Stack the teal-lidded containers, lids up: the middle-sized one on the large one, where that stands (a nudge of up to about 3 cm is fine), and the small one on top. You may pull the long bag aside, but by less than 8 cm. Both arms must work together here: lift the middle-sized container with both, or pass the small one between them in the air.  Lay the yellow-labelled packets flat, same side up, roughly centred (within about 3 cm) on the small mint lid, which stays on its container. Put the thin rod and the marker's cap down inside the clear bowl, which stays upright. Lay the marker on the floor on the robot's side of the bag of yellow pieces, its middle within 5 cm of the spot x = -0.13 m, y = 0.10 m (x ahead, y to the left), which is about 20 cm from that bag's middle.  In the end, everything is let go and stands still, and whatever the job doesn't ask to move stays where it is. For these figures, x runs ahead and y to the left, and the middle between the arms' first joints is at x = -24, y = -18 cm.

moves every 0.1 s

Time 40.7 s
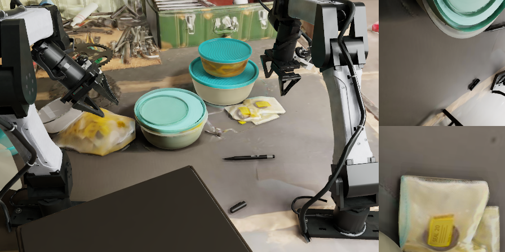C537 R565640488494599508529509405091 L453621429564577497577437512042

R501491499 L500496504500497500500
R501492499 L500496504
R501491499 L500496505500497500500
R501492499 L500496505
R501492499 L500496504500497500500
R501492499 L500496505500497500500
R501491499 L500496505500497500500
R501492499 L500496505500497500500
R501492499 L500496504500497500500
R501492499 L500496504500497500500
R501492499 L500496504
R501492499 L500496504
R501492500 L500496504
R501493500 L500496504
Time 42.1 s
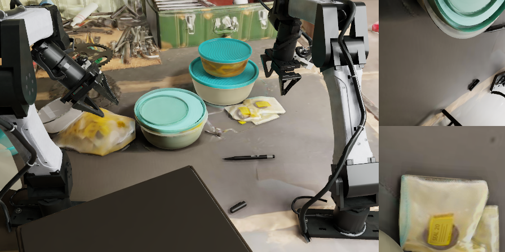C537 R565640488494599508529510405091 L453621428564577497576437514042

R501494500 L500496504
R501494500 L500497504
R501494500 L500497504
R501494500 L500497503
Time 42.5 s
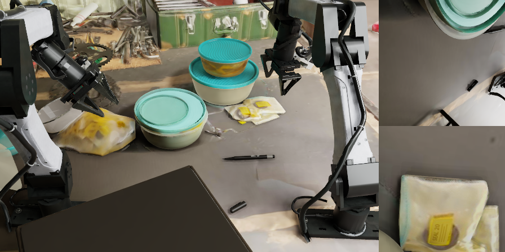C537 R565640488494599508528510405091 L453621429564577497576437515042

R501494500 L500497503
R501494500 L500497503
R501495500 L500497503
R500495500 L500497503
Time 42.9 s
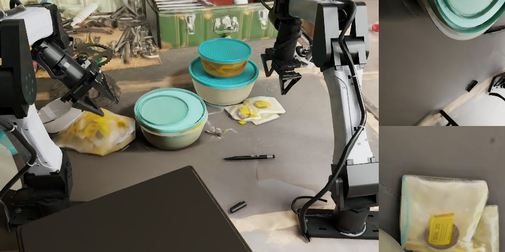C537 R565640488494599509528510405091 L453621429564577498576437515042

R500495500 L500498502
R504503501499500499500
R507510503497500499500
R512522506494499499500
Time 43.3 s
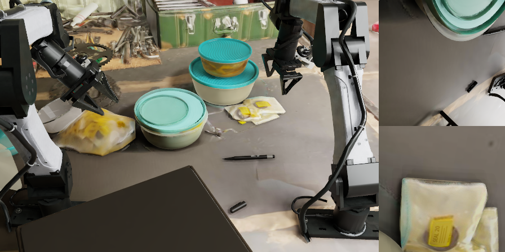C537 R567640489494599508527510404091 L453620429564577498576437515042

R515533509492499499500
R512538509492498499500
R508536506493497499500
R503527505496497499500
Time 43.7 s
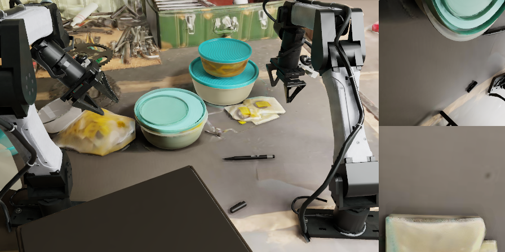C537 R571648490495600501526502404091 L453620429564577498576437515042

R501522506498497499500
R501523505499497500500
R500526505499497500500
R500526499496497500500
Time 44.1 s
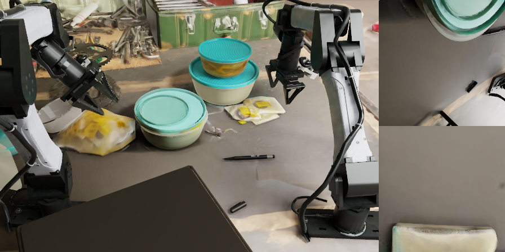C537 R571650492495600503527504404091 L453620429564577498576437515042

R500522496495498500500
R500520497496498500500
R500520497496498500500
R500519498496498500500
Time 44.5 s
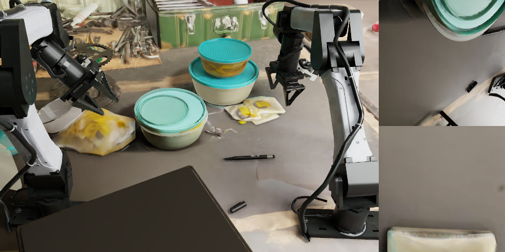C537 R571651491495600502527504404091 L453620429564577498576437514042

R500517498496498500500
R500517499496498500500
R500517499496498500500
R500517499496498500500
R500516499497498500500
R500516499497498500500
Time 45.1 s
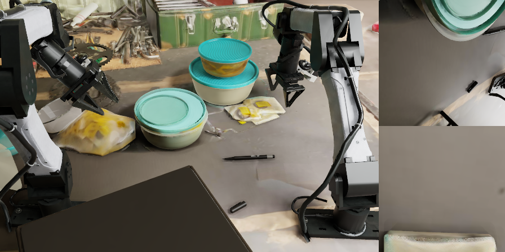C537 R571653491495600501528503404091 L453620429564577498576437514042

R500513499497498500500
R500511499
R500511500
R499510500
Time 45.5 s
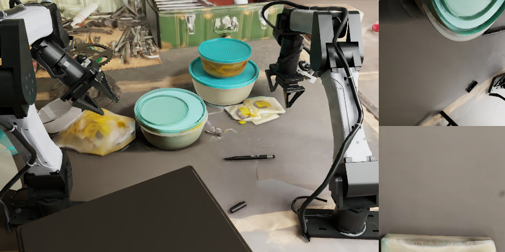C537 R571653491495600501528502404091 L453620429564577498576437514042

R499510500
R499509500
R499509500
R499509500
R500509500
R499509500
R499509500
R499509500
R499509500
R499509500
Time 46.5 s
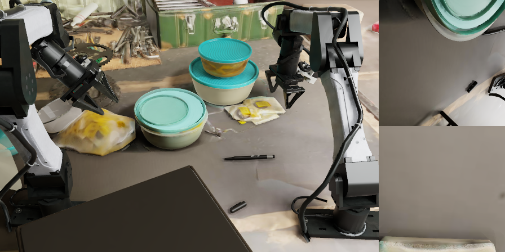C537 R571654491496600500528501404091 L453620429564577498576437514042

R499509500
R499507501
R499506501
R499507502
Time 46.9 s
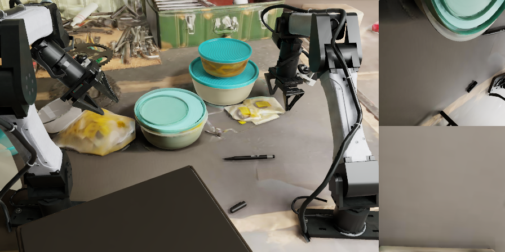C537 R571656491496600500529501404091 L453620429564577498576437514042

R499510499
R500512497
R500513496
R500512496
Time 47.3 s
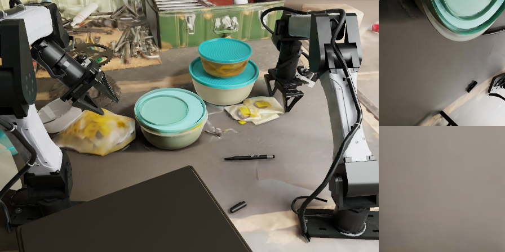C537 R571658492495600500529502404091 L453620429564577498576437514042

R500510497
R500508496
R500506497
R500506497
R500506497
R500505497
R500505497
R500505497
R500505497
R500506497
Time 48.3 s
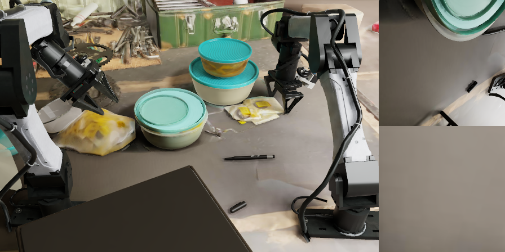C537 R571659491496600500529501404091 L453620429564577498576437514042

R500505497
R500504498
R500502499
R500502499
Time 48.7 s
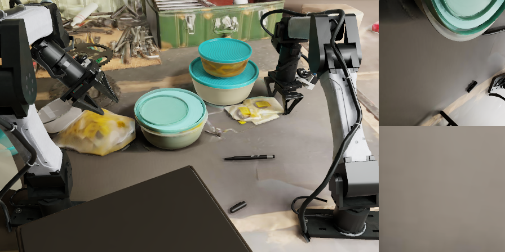C537 R571660491496600499529501404091 L453620429564577498576437514042

R500502499500500500482
R500502499500500500482
R499502499500500500486
R499502499500500500486
R499502499500500500487
R500502499
R500502499
R499502499
R500502499
R500502499
R499502499
R499502499
R499502499
R503494492
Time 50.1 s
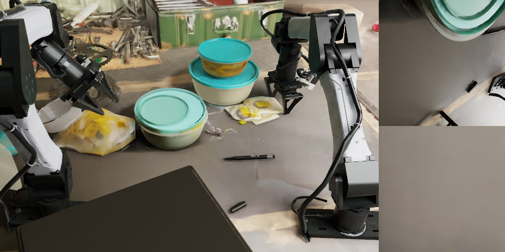C537 R571660491496600499529501404087 L453620429564577498576437514042

R506486486
R510473474
R513459466
R508444462503500500490
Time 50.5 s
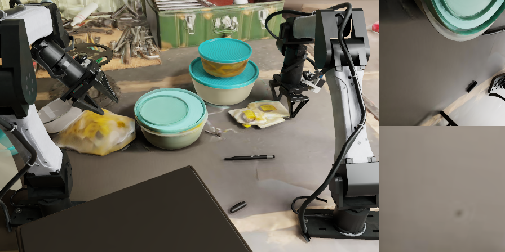C537 R574657482496600495529496404087 L453620429564577498576437514042

R500433462506499501490
R482433465508498502490
R468440467507497502490
R450452472505497503490
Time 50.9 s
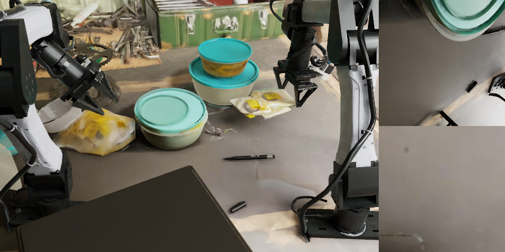C537 R571640472496600499532500405087 L453620429564577498576437514042

R439461475504498503490
R435467481504500504490
R435468485505502504490
R433466492507503505490
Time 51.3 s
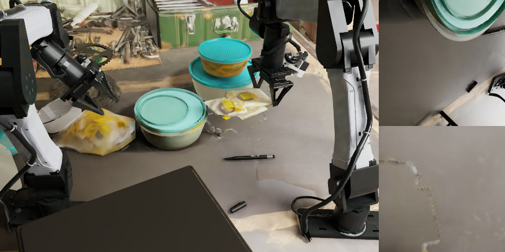C537 R551635465496600498537500407087 L453620429564577498576437514042

R431468496508504506490
R430475497506504506490
R431484496503503505490
R431491496501503504490
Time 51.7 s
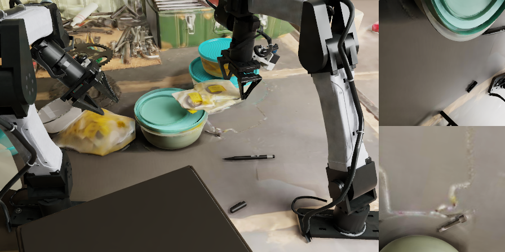C537 R529630464493600504539506408087 L453620429564577498576437514042

R430492497502503504490
R432495498503503505490
R436499497503503505490
R452504496501504504490
